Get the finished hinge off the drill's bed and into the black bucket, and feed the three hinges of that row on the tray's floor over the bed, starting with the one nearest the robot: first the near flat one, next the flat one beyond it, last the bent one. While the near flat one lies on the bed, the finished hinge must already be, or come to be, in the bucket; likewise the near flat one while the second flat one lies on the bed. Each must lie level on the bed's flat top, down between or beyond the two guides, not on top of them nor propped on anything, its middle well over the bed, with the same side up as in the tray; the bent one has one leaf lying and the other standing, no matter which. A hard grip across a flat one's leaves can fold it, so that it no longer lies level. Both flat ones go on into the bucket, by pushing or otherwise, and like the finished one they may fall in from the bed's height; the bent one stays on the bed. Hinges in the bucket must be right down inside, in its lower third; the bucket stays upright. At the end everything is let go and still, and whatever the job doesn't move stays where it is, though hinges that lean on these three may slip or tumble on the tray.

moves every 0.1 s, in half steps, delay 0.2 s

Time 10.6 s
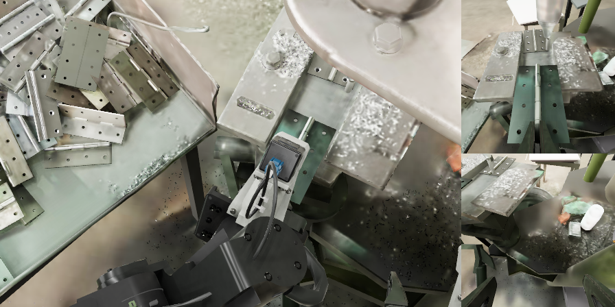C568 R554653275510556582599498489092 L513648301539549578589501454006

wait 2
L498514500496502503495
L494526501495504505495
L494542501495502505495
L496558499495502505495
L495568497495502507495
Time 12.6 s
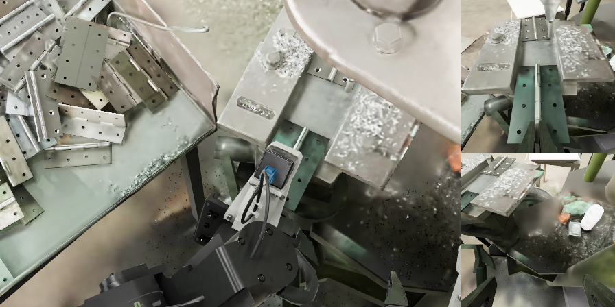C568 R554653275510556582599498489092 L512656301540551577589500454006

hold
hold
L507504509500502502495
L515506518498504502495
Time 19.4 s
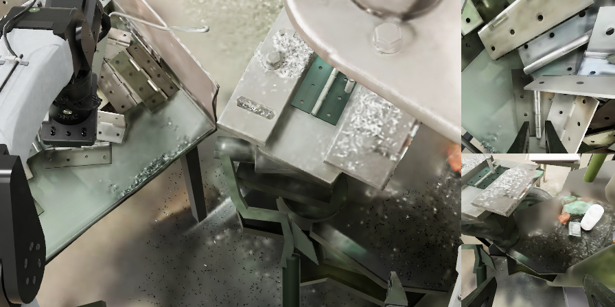C568 R554653275510556582599498489092 L442692330480598497493502600018

L496496499
L498496500
L500496500
L500496500
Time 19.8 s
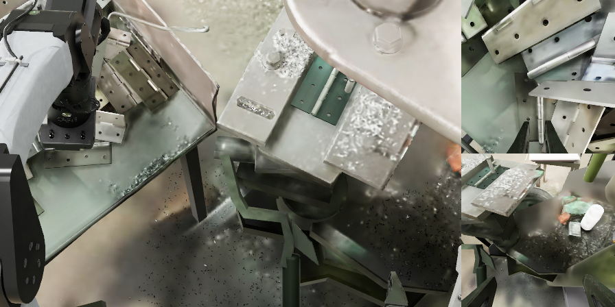C568 R554653275510556582599498489092 L442692330479598496493502600018

L500496500
L500494502
L500494502
L500496502
L500496502
L500496502
L502496502
L502496502
L500496502
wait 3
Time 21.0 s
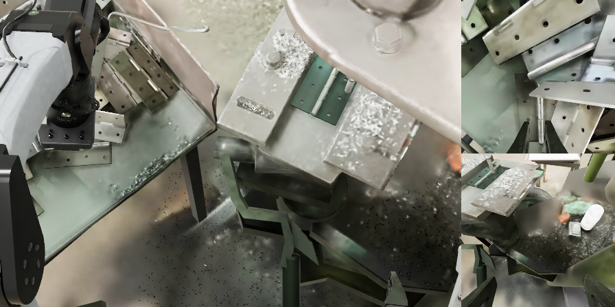C568 R554653275510556582599498489092 L441692330479598497493502600018

L500518500
L498538500498502500500
L499548494
L499552492494500501500
L498544490492500501500
L498536486490500502500
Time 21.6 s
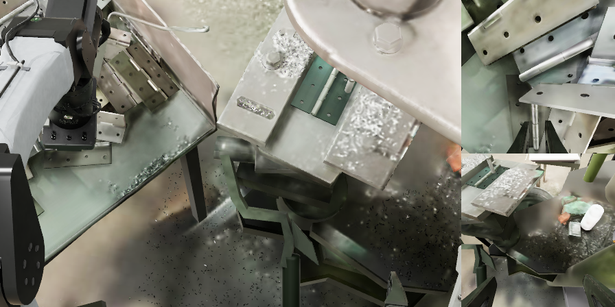C568 R554653275510556582599498489092 L442695332479598501493497600018

L498530488490500502500
L498528490490500502500
L498528490490500502500
L498528490490500502500
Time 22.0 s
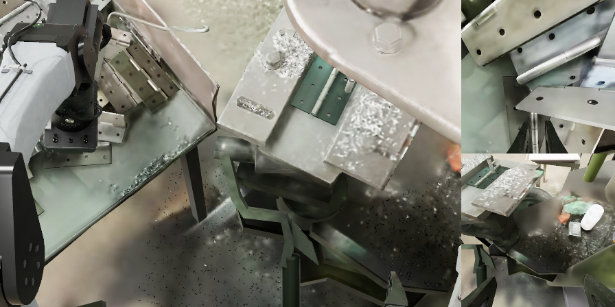C568 R554653275510556582599498489092 L441696331479598501493498600018

L498524490492500501500
L499516492494500501500
L499508496
L500508498
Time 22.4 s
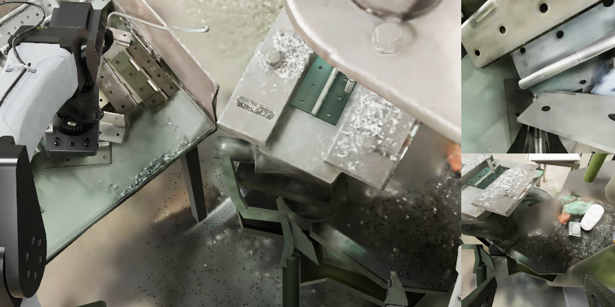C568 R554653275510556582599498489092 L441698330479598498493500600018

L500506498
L500506498
L500506498
L500506498498500500482
L500506498498500500482
L499506496496500499495
L499506496496500499495
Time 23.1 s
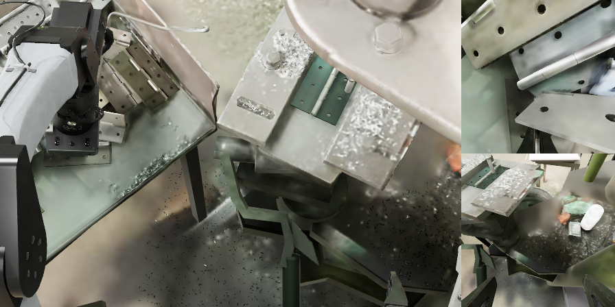C568 R554653275510556582599498489092 L441699331478598498493500600007

L500506498498500498494
L518498497498506498494
L536490494496514499494
L549484480494548499494
L559478462492582499494
L549478454491604495494
L536480456492612489494
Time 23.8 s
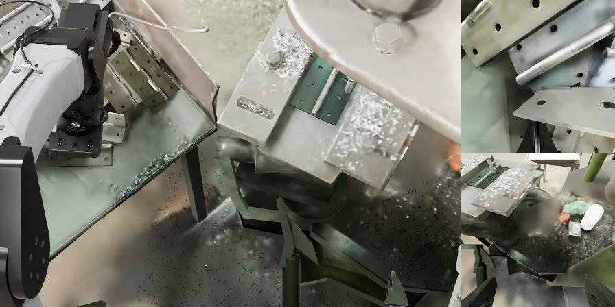C568 R554653275510556582599498489092 L444698329474597500508503600007

L519480465496612488494
L515480467498610486494
L514478472500600486494
L510478474502590488494
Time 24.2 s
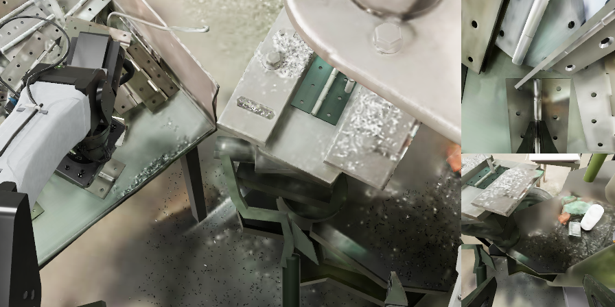C568 R554653275510556582599498489092 L445698321477597508557507582007

L511478482504562487495
L511478490506538489495
L514478500508520489495
L514478502509512491495
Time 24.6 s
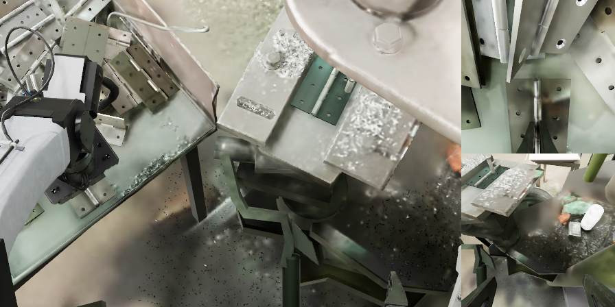C568 R554653275510556582599498489092 L443698317483598512580507560007

L517478503509508491525
L517478503509506491525
L504456501517500503516
L495436497525494516500
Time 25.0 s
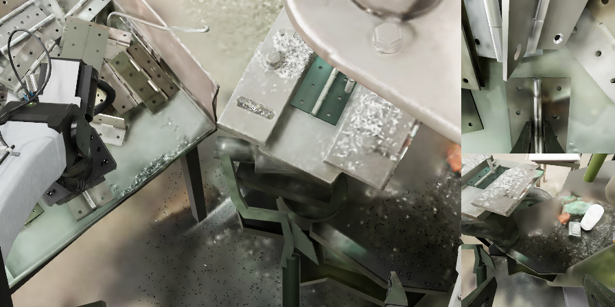C568 R554653275510556582599498489092 L443698317484598512582506557030

L490438489548490537500
L489450481565486552500
L493466471574486559500
L491470471576484561500
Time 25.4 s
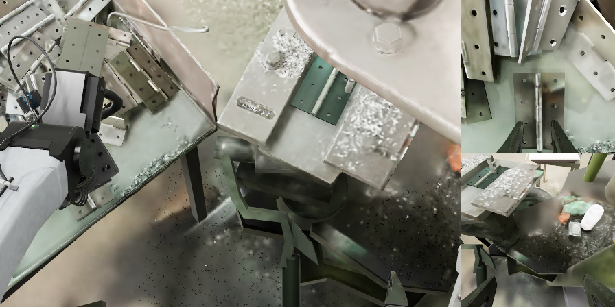C568 R554653275510556582599498489092 L445693315470588537582504557030

L498474472573486553500
L502476473570488548500
L507480483553494530500
L512486488535498517500
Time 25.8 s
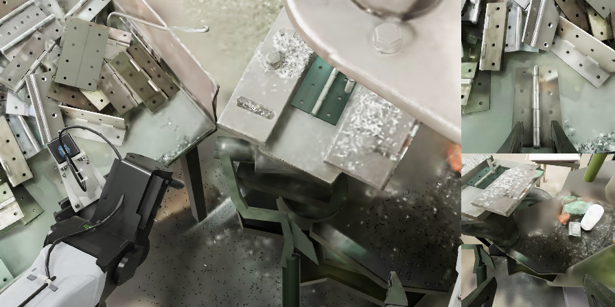C568 R554653275510556582599498489092 L449694311454563563583504556030

L505488495520496509500
L502488500513496504500
L498486502510494500500
L500486502508496501500
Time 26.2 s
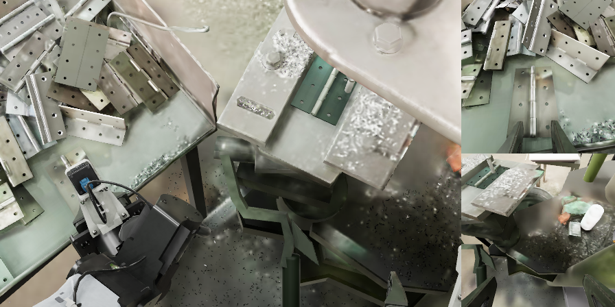C568 R554653275510556582599498489092 L450694310450551570583504556030

L502488502508498499500
L502490502506498499500
L500490502
L500492502
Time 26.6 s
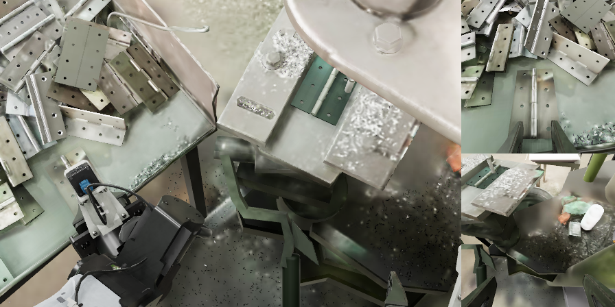C568 R554653275510556582599498489092 L450693310449550571582503557030

L502494502
L503494504
L502494502
L502496502
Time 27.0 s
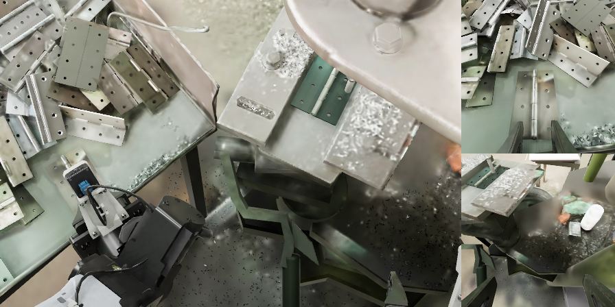C568 R554653275510556582599498489092 L450693309449549571582502557030

L503496504
L503496504
L503496504
L503496504
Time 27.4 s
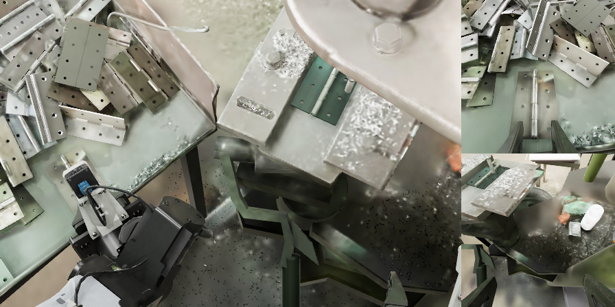C568 R554653275510556582599498489092 L450692310449549571582502557030

L503498504
L503498504
L503498504
L503498504
L503498504
L503498504
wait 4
L494516499498504502500
L487530496496506503500
L484546486491504507500
L478560477485502508500
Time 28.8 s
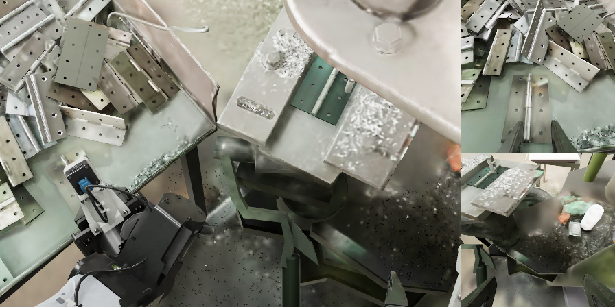C568 R554653275510556582599498489092 L452691313452546575582494556030

L482548478487500506500
L482534478489500506500
L483528480491500506500
L483526480491500506500
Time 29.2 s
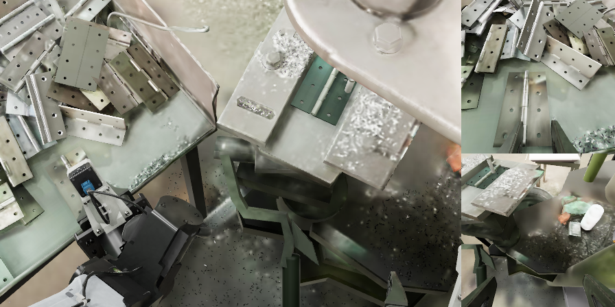C568 R554653275510556582599498489092 L452695312452546574583497556030

L482526478489500506500
L482526478489500506500
L487520484491500506500
L492514489492500503500
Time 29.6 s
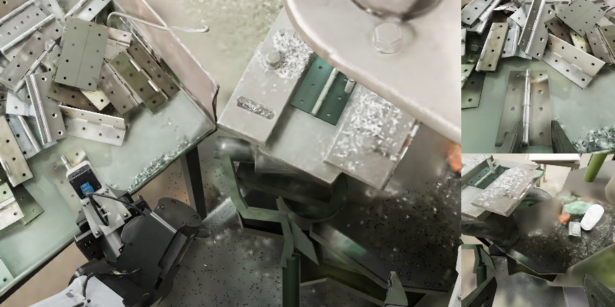C568 R554653275510556582599498489092 L451696311451547574583498556030

L495508495
L495506497
L497506496
L497506496498500500470
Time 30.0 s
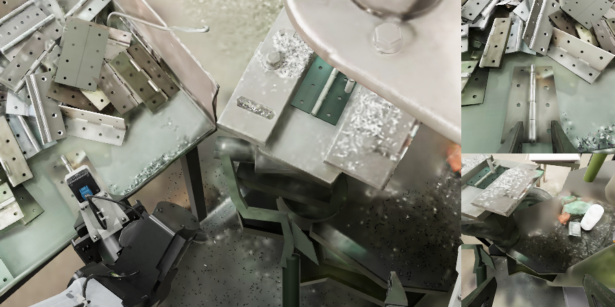C568 R554653275510556582599498489092 L450697310451548573583500556030

L497504496498500500470
L502504498498502498492
L504504499498502498495
L504504499498502498495
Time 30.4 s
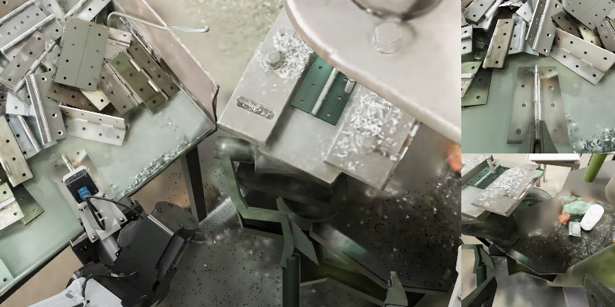C568 R554653275510556582599498489092 L449697310449547572582501557006

L502504500500502498495
L510476498502506498495
L514450496502512498495
L529400493503520495495
L544358497509526494495
L570324509519536493495
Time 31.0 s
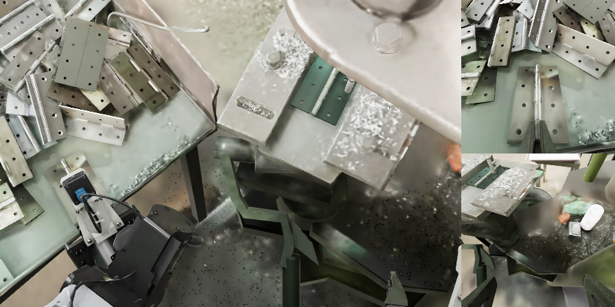C568 R554653275510556582599498489092 L449694304454555570586510550006

L590308518525542490495
L595314509521546493495
L594320503519548493495
L593320499519548491495
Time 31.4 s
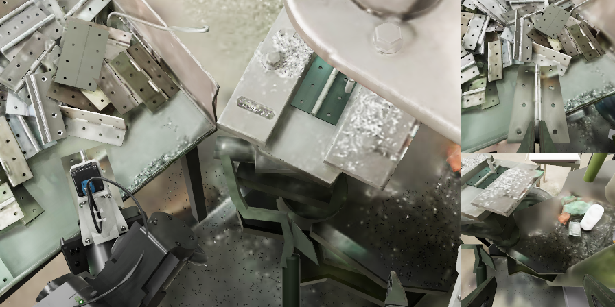C568 R554653275510556582599498489092 L462672303474556579596508526006

L592318495517548491495
L602330492515552492495
L612342488515556492495
L631380483511560494495
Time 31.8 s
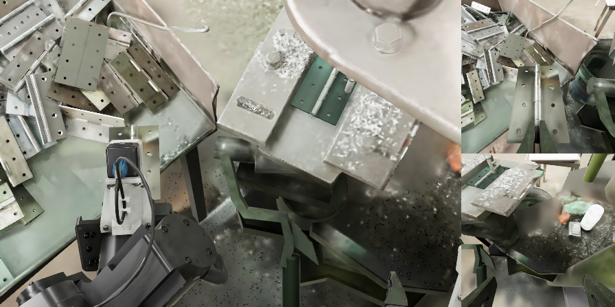C568 R554653275510556582599498489092 L476652301497555583600505500006

L645410481509564494495
L648440487509560494495
L646452491511558490495
L603472508512536488495
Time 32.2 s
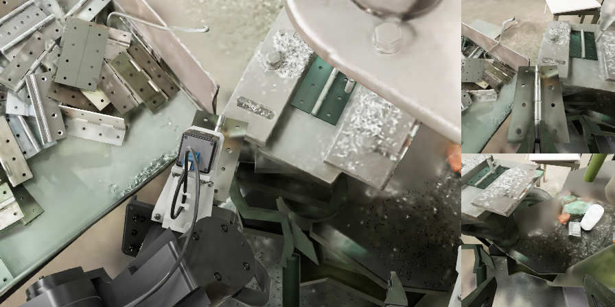C568 R554653275510556582599498489092 L501645299528557577593505463006

L564490522514518486495
L528498524512504488495
L508506523509496494495
L501488518509494494495
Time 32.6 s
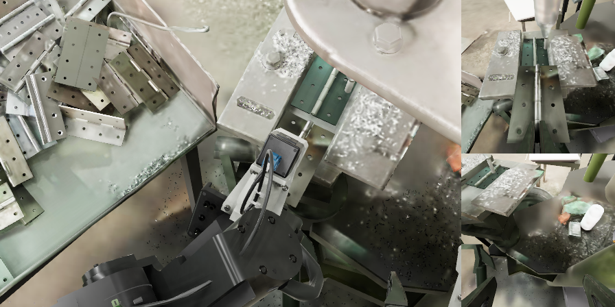C568 R554653275510556582599498489092 L513647300541553574587501451006

L500472514509494493495
L500466512511494490495
L500466512511494490495
L500466510509494491495
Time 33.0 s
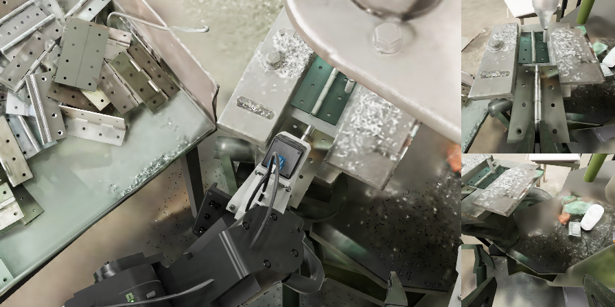C568 R554653275510556582599498489092 L513650301540554574587502451006

L498466511509494493495
L498468511509494493495
L497470509509494493495
L497474507507494495495
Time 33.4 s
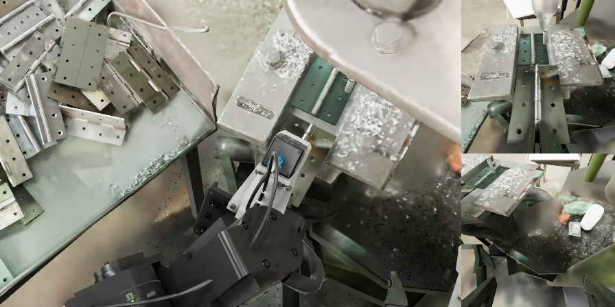C568 R554653275510556582599498489092 L513649301541553575587501451006

L497478505504496497495
L498480502
L502480500
L502486498
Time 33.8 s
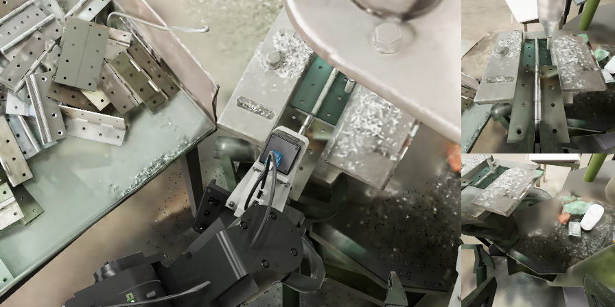C568 R554653275510556582599498489092 L513648302539551577588502453006

L502494498
L502496498
hold
hold
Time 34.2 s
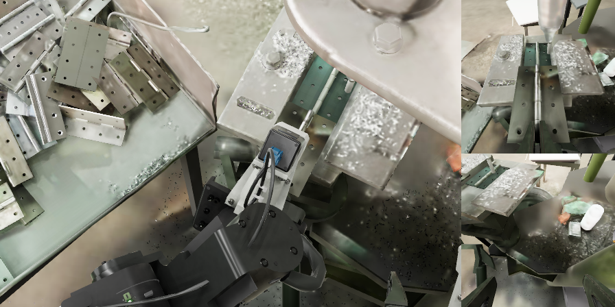C568 R554653275510556582599498489092 L513646303540550577589502454006

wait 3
L500510500500498500495
L498520500498496500495
L498538500
L500554498496496503495
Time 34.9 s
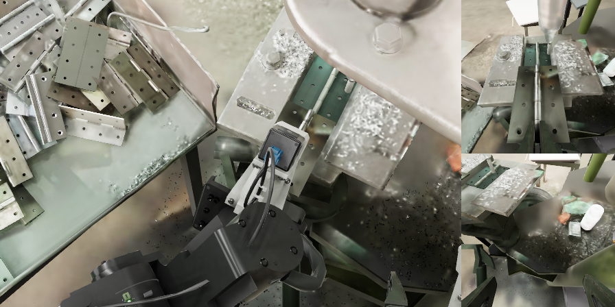C568 R554653275510556582599498489092 L513646303539550577589502454006

L497570496495498507495
L495580495493498509495
L495568497495498509495
L495560497495500509495
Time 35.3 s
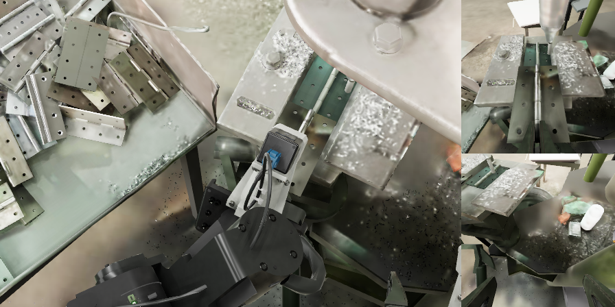C568 R554653275510556582599498489092 L513649303540548578589500455006

L495550497495500509495
L495548497495500509495
L495546497495500509495
L493546497495500509495
